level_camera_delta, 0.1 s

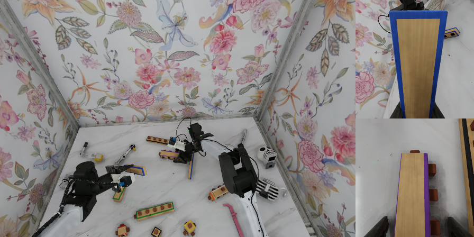R -28 849 549, -70 71 10, 15 1 99, 68. L -207 695 381, 71 33 62, 24 72 -65, 31. Camera 866, -2 72 70, 100 2 0

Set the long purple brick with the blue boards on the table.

R495501502501500500501 L500500500500500500469
